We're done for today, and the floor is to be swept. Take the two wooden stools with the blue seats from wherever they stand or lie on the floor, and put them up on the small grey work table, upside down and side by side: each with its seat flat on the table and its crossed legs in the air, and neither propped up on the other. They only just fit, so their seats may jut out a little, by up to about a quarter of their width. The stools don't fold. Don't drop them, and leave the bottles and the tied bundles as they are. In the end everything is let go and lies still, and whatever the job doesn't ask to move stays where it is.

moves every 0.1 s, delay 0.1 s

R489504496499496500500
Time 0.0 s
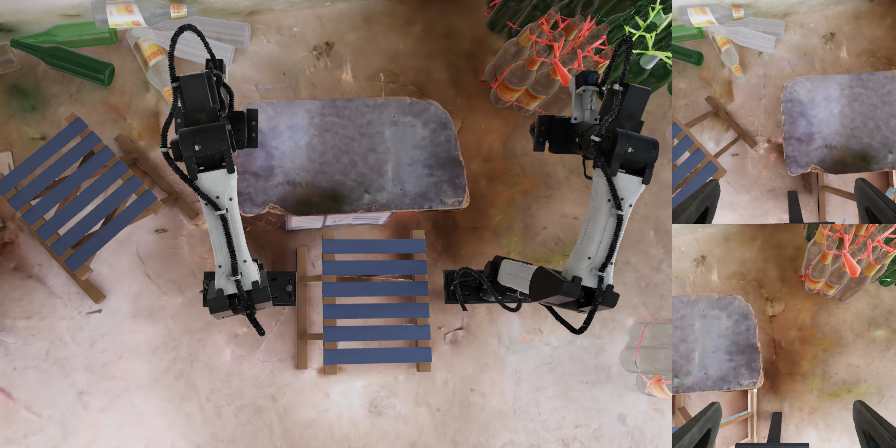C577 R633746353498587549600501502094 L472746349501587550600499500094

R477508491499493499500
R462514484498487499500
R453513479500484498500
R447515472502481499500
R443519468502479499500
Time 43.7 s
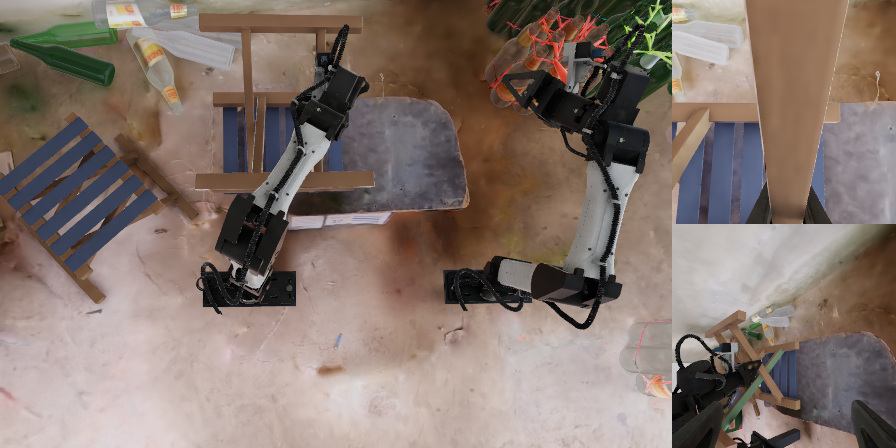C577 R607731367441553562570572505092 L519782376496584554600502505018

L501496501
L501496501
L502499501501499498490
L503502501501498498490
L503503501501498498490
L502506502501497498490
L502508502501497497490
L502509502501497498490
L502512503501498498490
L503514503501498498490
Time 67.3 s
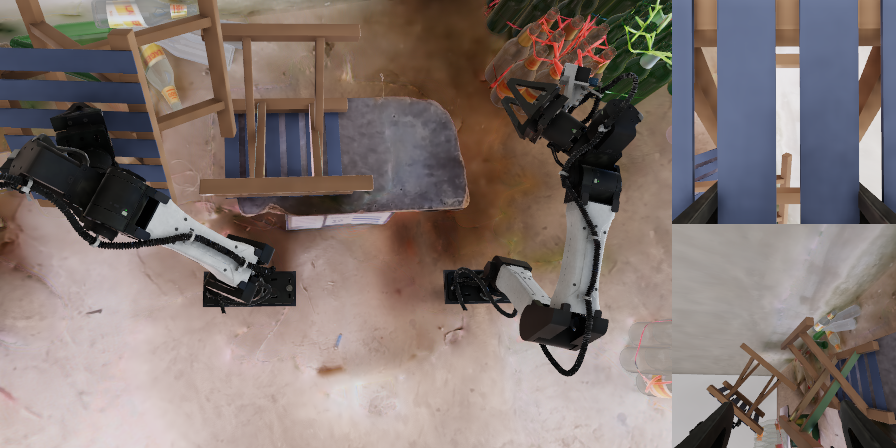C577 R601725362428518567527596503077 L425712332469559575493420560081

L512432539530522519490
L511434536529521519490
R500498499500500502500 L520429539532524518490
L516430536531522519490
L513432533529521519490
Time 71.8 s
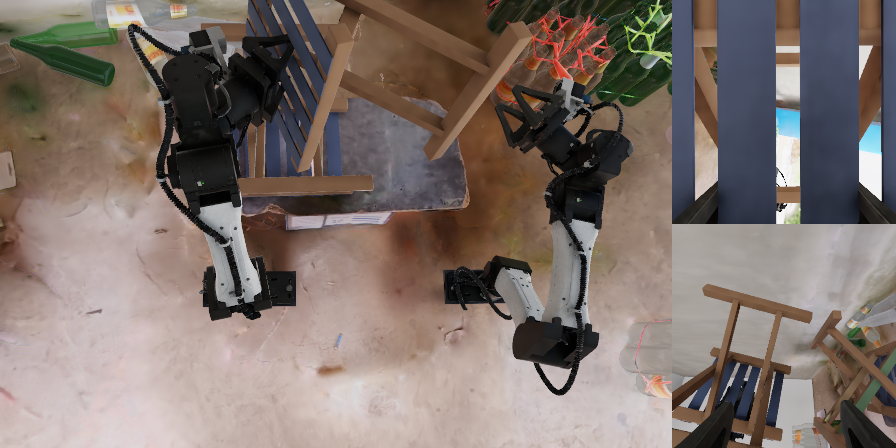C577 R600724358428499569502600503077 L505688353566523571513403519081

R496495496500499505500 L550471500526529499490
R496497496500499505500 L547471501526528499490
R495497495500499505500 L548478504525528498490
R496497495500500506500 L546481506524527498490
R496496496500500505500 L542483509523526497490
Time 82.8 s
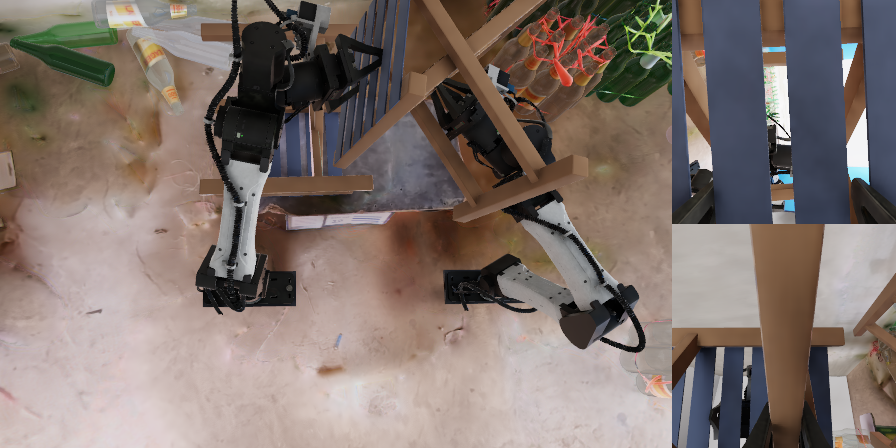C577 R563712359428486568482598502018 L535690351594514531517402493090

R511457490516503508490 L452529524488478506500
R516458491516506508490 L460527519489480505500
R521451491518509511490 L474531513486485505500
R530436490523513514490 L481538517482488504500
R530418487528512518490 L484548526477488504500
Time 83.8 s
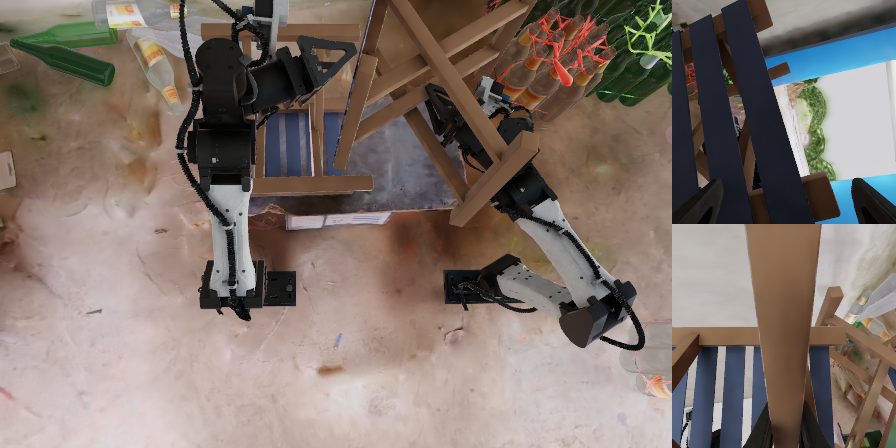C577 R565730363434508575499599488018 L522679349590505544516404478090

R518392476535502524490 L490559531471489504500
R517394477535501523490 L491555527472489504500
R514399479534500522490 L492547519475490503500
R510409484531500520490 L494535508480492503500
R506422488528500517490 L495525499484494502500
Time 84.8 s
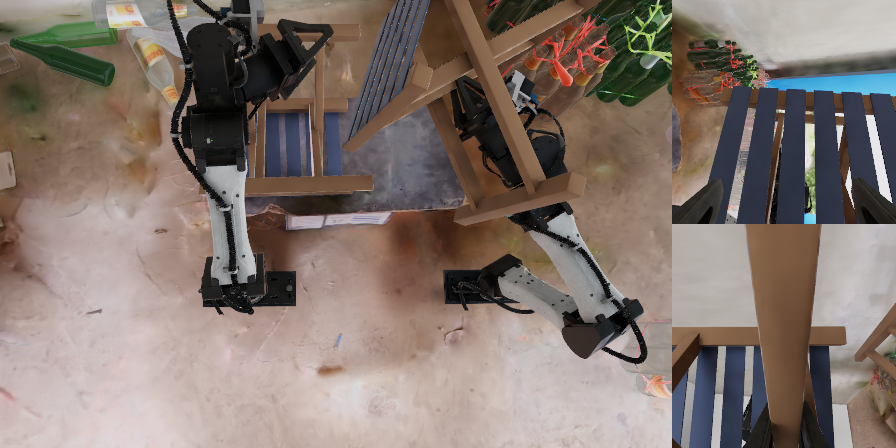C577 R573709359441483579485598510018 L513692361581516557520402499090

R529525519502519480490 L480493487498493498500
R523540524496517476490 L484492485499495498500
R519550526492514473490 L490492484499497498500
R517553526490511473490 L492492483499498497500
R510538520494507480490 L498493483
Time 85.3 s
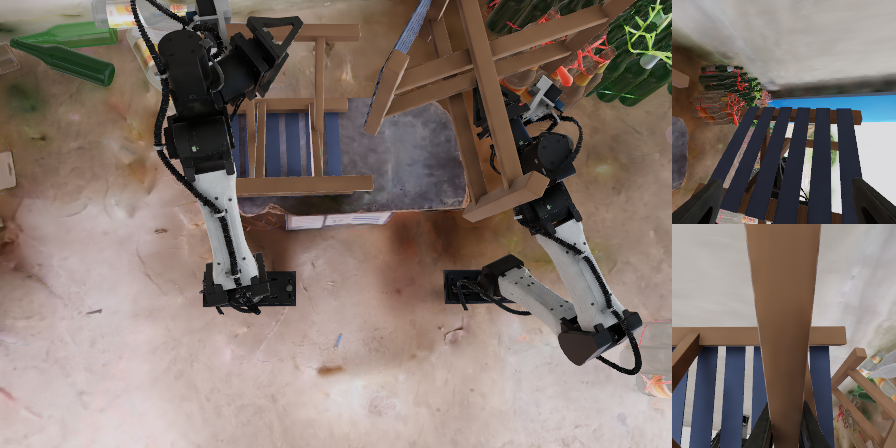C577 R585716363457497590510599509018 L503691362573515567521402500090

R510534520495505481490 L499493483499500497500
R511531521496505481490 L500495484498500497500
R515531523496504479490 L498496486498500497500
R516533523495504478490 L498497487497500497500
R517532522493503478490 L499498487497500497500
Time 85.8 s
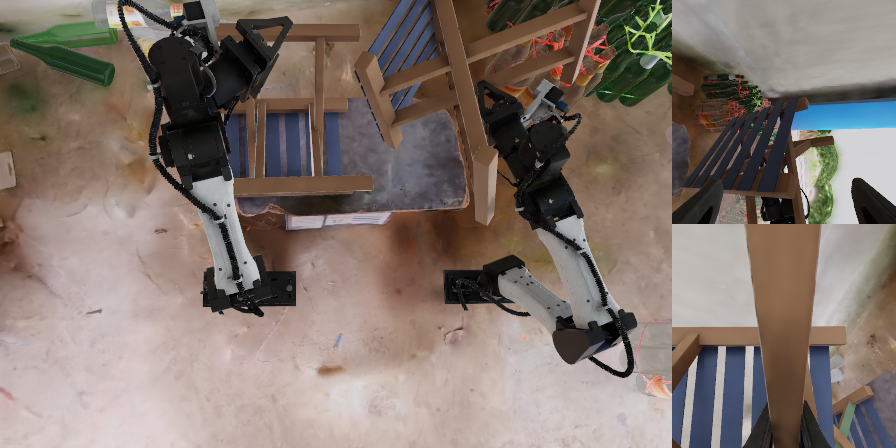C577 R593733367467521592537592492018 L499689361569514571521402499090

R517530520493502478490 L501498487497501497500
R517525518493500478490 L502498487497501497500
R516521517494499479490 L503498486497502497500
R515518516494498479490 L504498486497502497500
R513517515494496479490 L505498486497502497500
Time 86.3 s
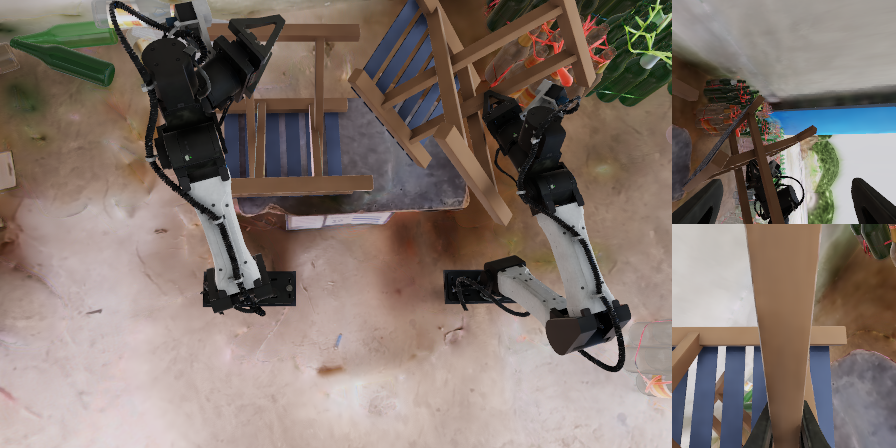C577 R602748369482546587562574474018 L497689362567514573521402500090

R511517514493494479490 L506498486497503497500
R510519513492493479490 L507498486497503497500
R507520511490491479490 L507498485497503497500
R505521510489489480490 L507498485497503497500
R501521509489487480490 L507499486497503497500
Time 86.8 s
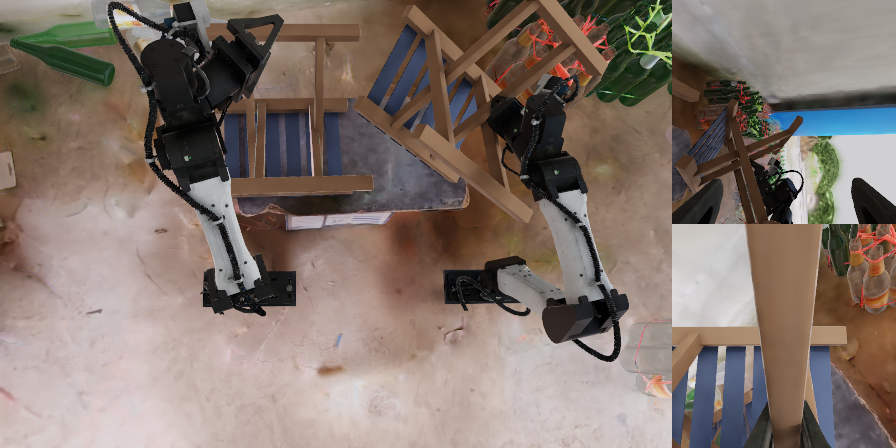C577 R609754370493561579581550469018 L497689361567514573521402500090

R498521509488486481490 L506499489497503497500
R494522508488484481490 L503501494497502497500
R490523508487483482490 L501502499497501498500
R486526507487481483490 L500502501
R481529506486479483490 L500502502
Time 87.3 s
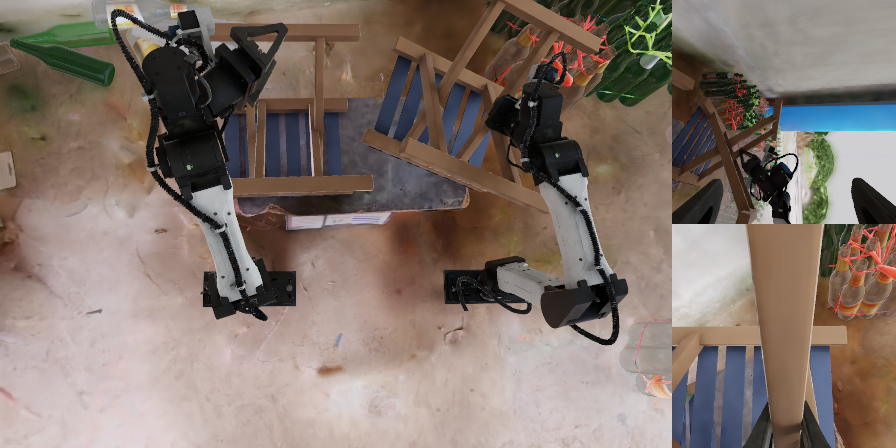C577 R611756371499571571594524477018 L498689358569514571519402501090

R474535506486477484490 L499501502
R471540506485477485490 L499500502
R474545505486480489490 L499500502
R479546503487485491490 L499500502
R484543501489488494490 L499500502
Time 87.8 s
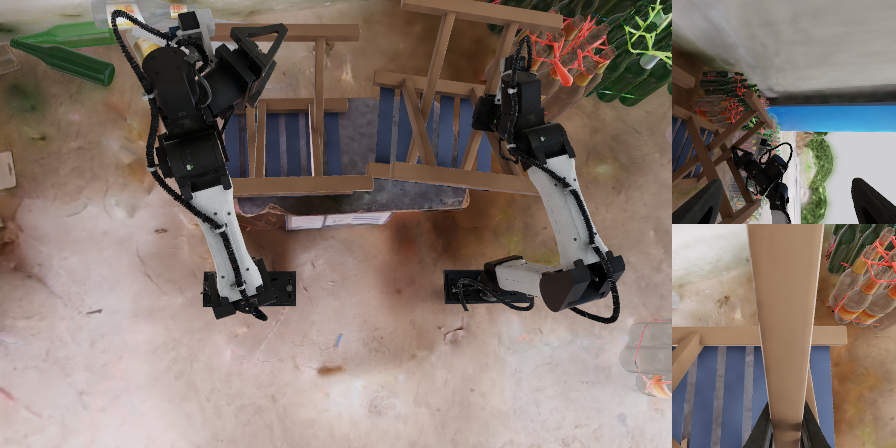C577 R604763373498578563600504497018 L498689358569514571518402502090

R485542500490490495490 L499500502
R487540499490492497490 L500500502
R488543499490493497490 L499500502
R489546498489494498490
R489548497489494498490 L499500502
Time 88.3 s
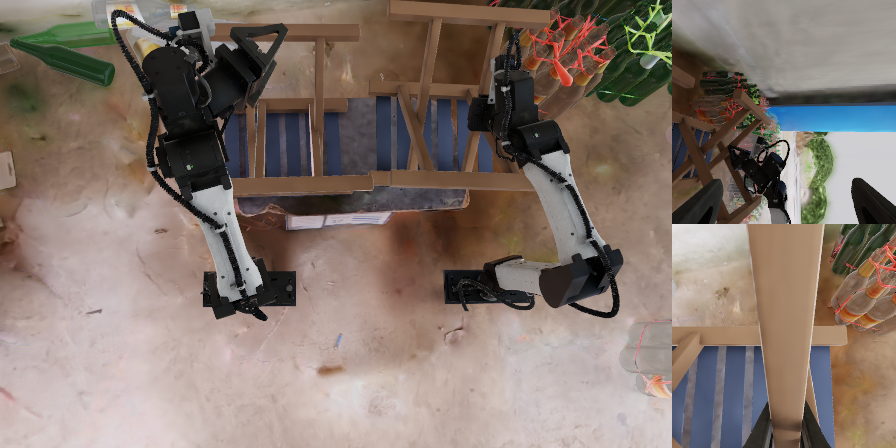C577 R603764374498578563600501502018 L498689358569514571518402502090

R489550497488495498490
R489551496488495497490
R489550495488495497490
R490546495489495498490
R491543495489495498490
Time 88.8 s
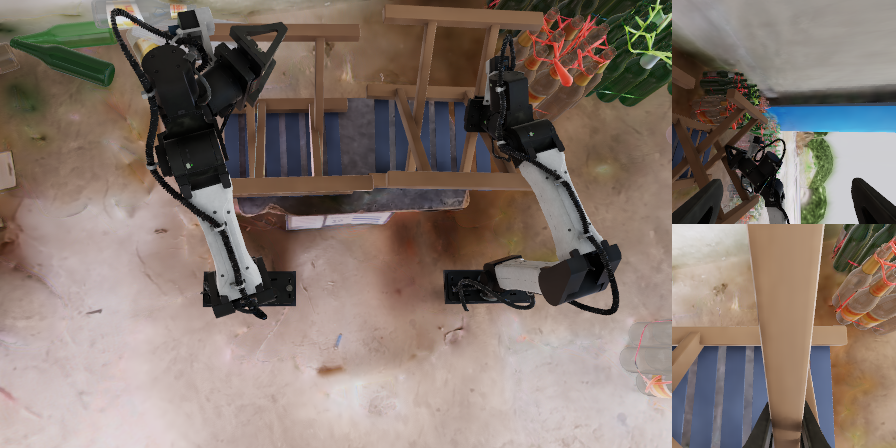C577 R602767374499579561600500502018 L498689358569514571518402502090

R492541495490495499490
R492540495490495499490
R492541495490495499490
R492541494489495498490
R492538493489496499490
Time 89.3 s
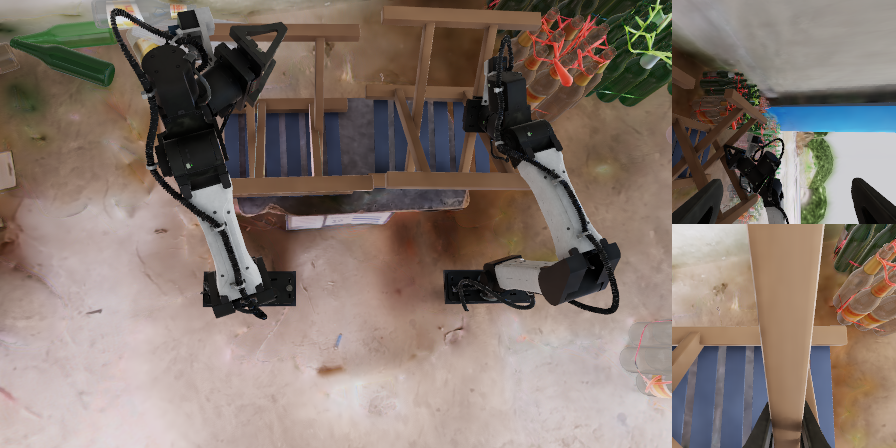C577 R602769375499579561600499503018 L498689358569514571518402502090

R493528492491496499490
R495515492495497500490
R497502495
R499497497
R500497498
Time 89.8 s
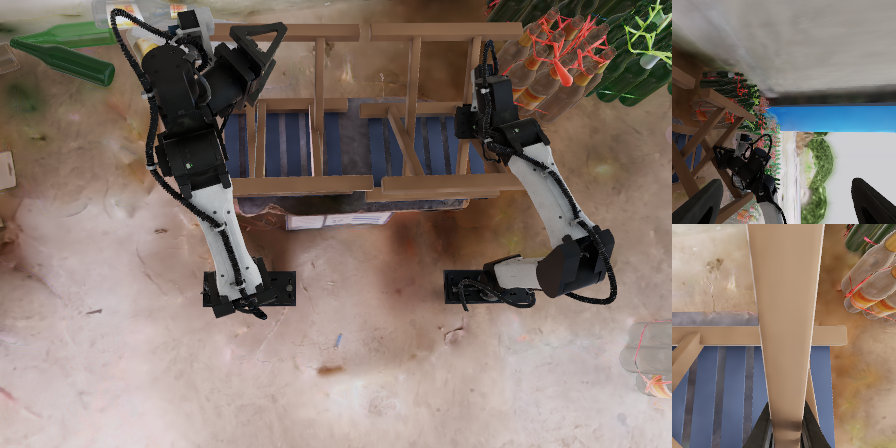C577 R600778373498584554600498507018 L498689358569514571518402502090

R501497498
R501497498
R502500497
R503503496501500501490
R503505496
R504506496
R504500497
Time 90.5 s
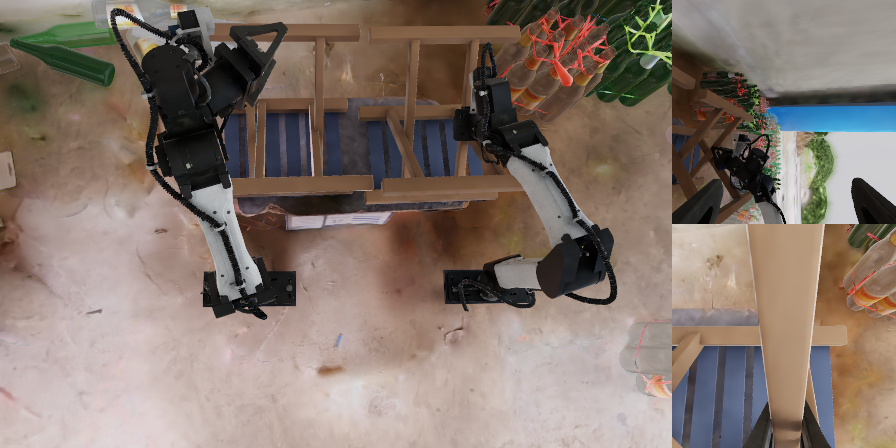C577 R600782372498585552600498507018 L498689358569514571518402502090

R504498499503500502490
R504498500504500502490
R503498500504500502490
R503500500
R504501500
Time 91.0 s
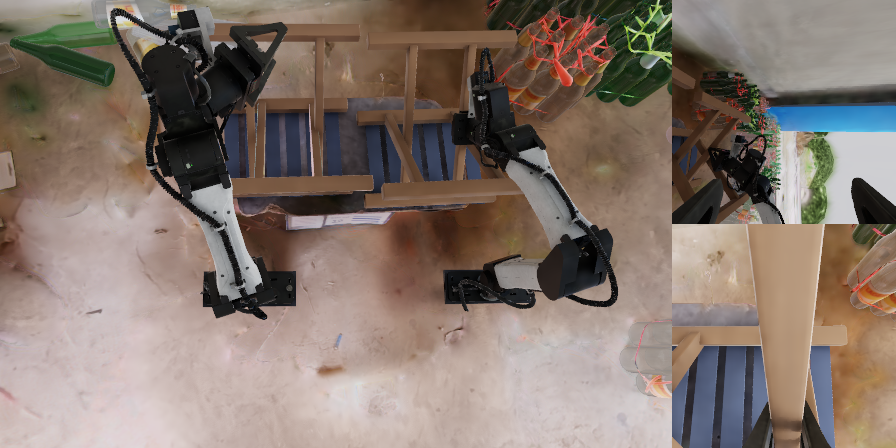C577 R600784371496585553600499508018 L498689358569514571518402502090

R504500500
R504501500
R504501501
R504501501
R504501501
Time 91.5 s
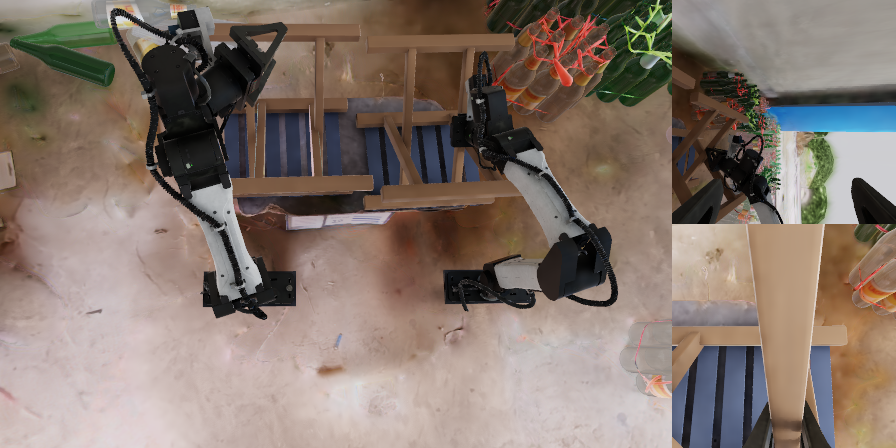C577 R600787371496585553600499509018 L498689358569514571518402502090

R504502501
R504502501
R504503501
R504504501
R505504500
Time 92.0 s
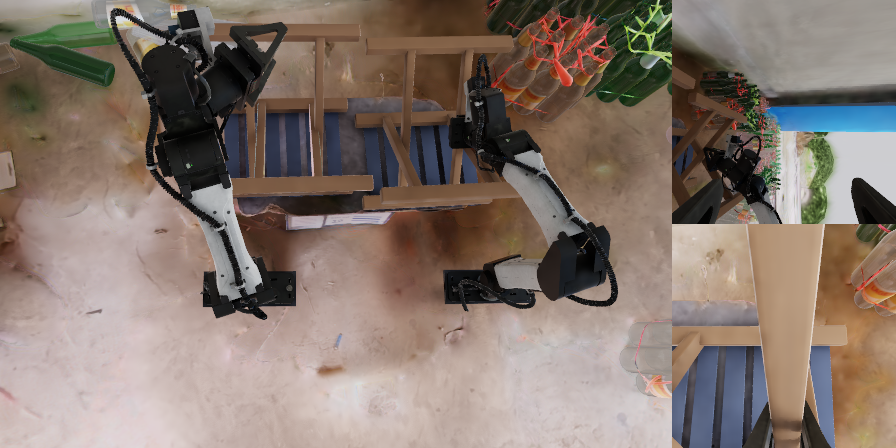C577 R599789372495584554600500509018 L498689358569514571518402502090

R505506499
R506508498
R506508498
R507507497
R507507496
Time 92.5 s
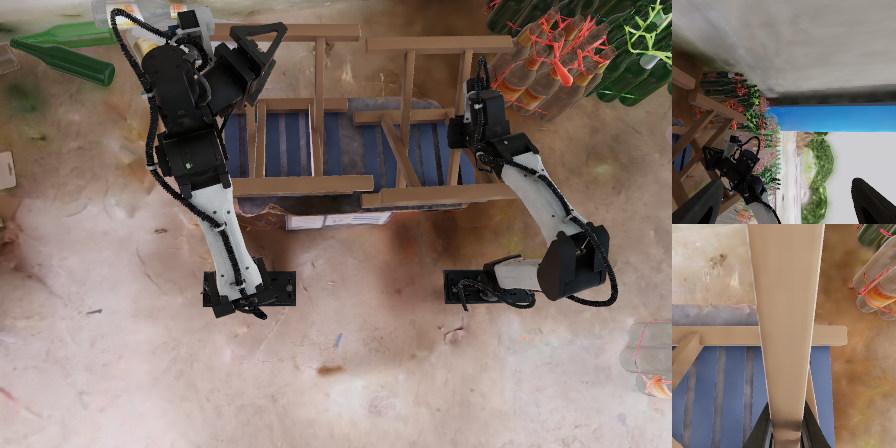C577 R599790372494583556600501509018 L498689358569514571518402502090

R507507496
R507507496
R507507496
R507507496
R506507496498501498490
R506507496497501498490
R505507496497501498490
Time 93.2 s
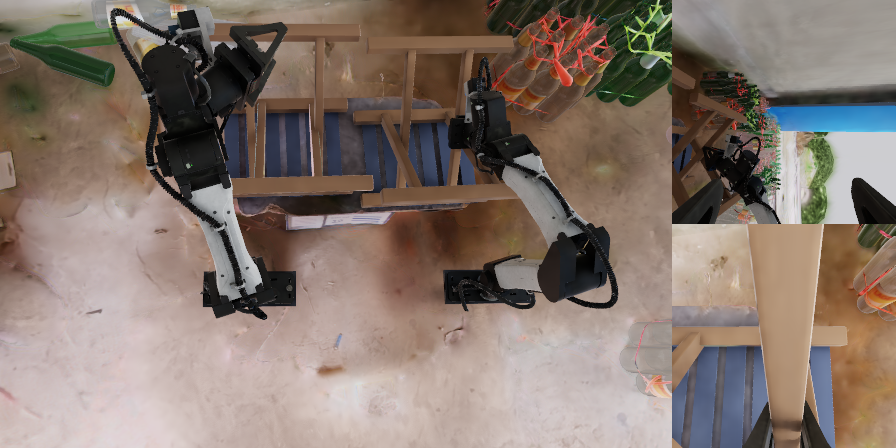C577 R599789372494582557600502509018 L498689358569514571518402502090

R505507496497501498490
R504506496497500498490
R504506496497500498490
R504506496497500498490
R504506496497501498490
R504506496497501498490
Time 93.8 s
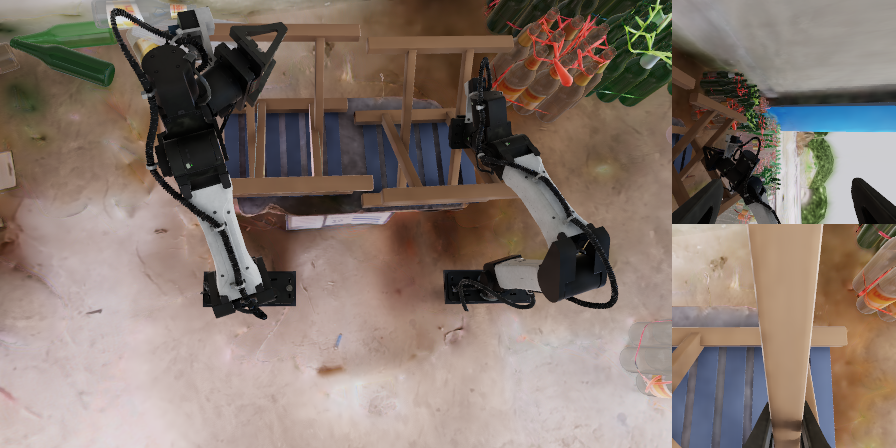C577 R599790373494582557600501509018 L498689358569514571518402502090

R503506496497501498540
R503506496497500498540
R502506495496500498533
R500508492495499498500
R499509491495499498500
R499509492495499498500
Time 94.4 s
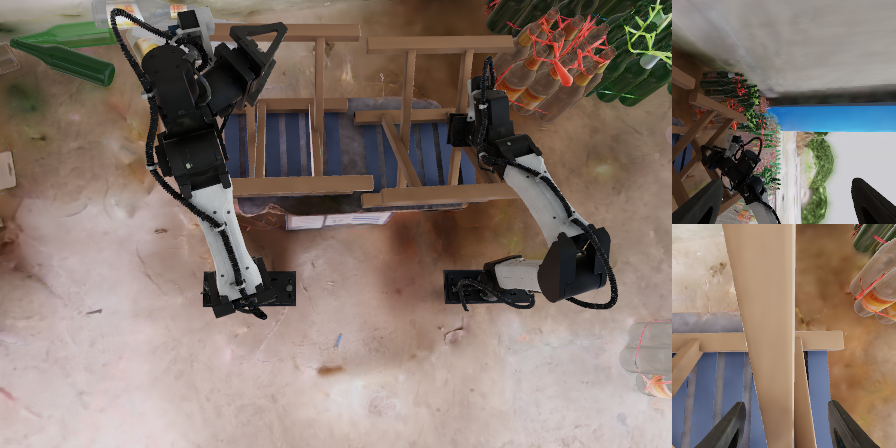C577 R600789374494581559600502508060 L498689358569514571518402502090

R500508492495499498500
R501508493496500498500
R500506495497500499500
R500504497
R500504498
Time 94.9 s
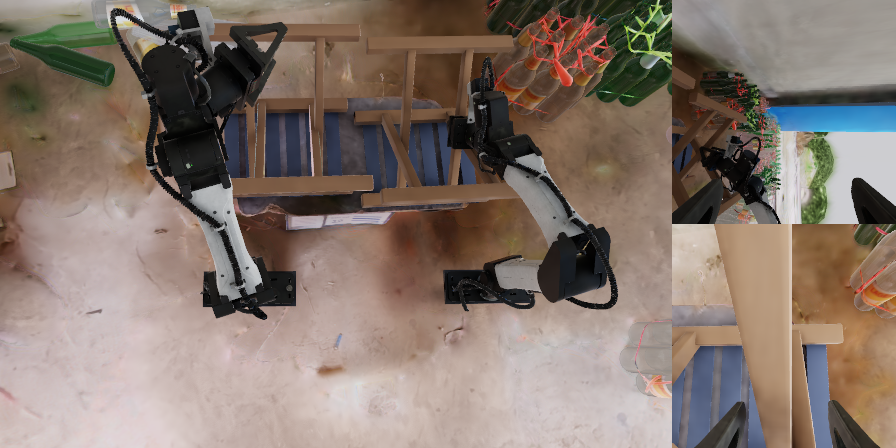C577 R601790372495583556600501508060 L498689358569514571518402502090

R499503499
R499494496
R498486493
R499473487
R499457484503501501500
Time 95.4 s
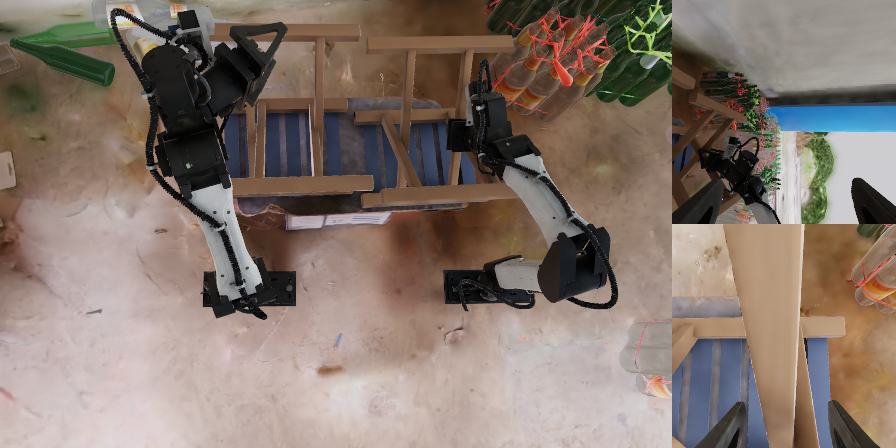C577 R600791369496585552600500509060 L498689358569514571518402502090

R500442480505502502500
R502437475505502502500
R504445472503502501500
R505454470
R505464473
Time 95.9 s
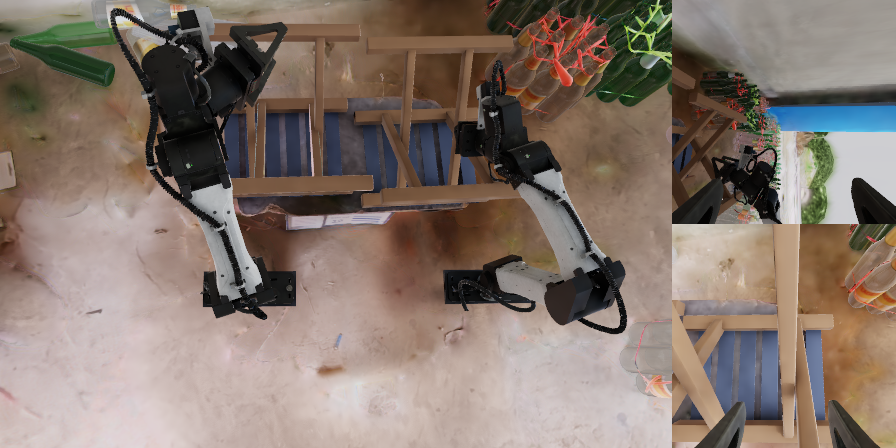C577 R600771361494582556600502508060 L498689358569514571518402502090

R505469477
R505478486
R504484492
R503488496
R501488499
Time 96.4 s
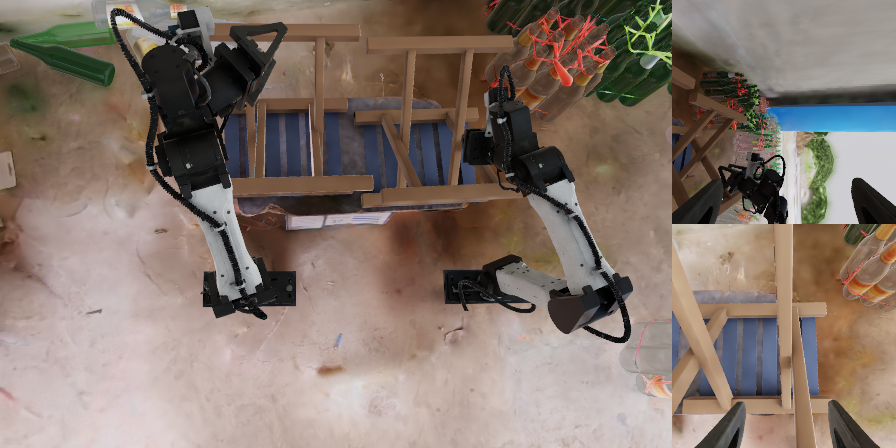C577 R601766355495584554600501508060 L498689358569514571518402502090

R501486501503501501500
R500486502504501501500
R500488502504500501500
R500493501
R500496501
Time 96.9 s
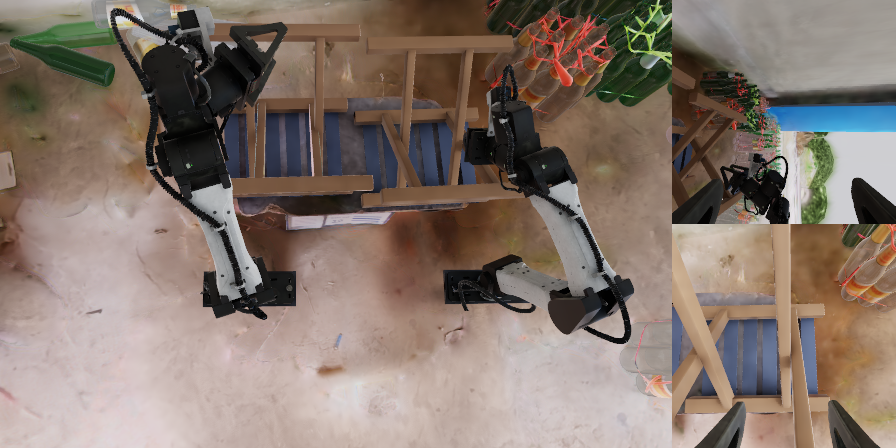C577 R601764355495583555600501507060 L498689358569514571518402502090

R500498501
hold
hold
hold
hold
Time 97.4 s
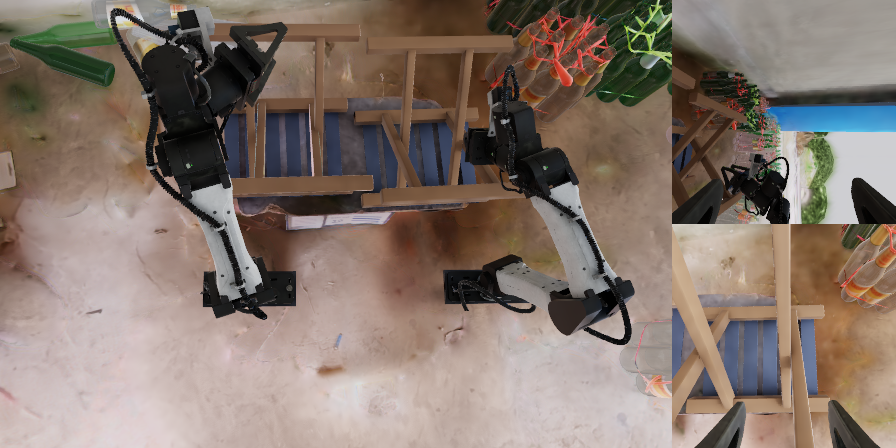C577 R601763355495583556600501507060 L498689358569514571518402502090

hold
hold
hold
hold
hold
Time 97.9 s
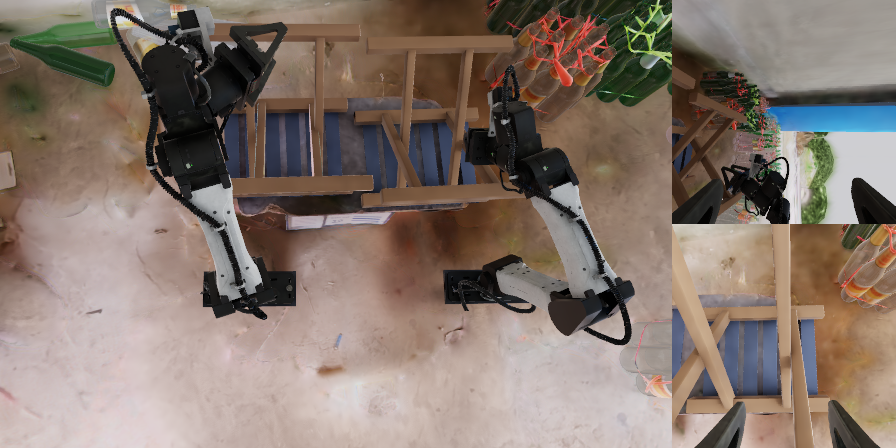C577 R601763355495583556600501507060 L498689358569514571518402502090

hold
hold
hold
hold
hold
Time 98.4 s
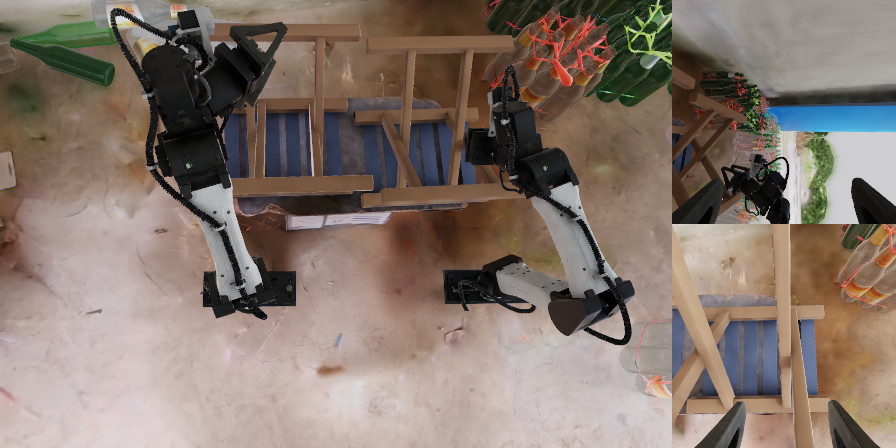C577 R601763355495583556600501507060 L498689358569514571518402502090

done
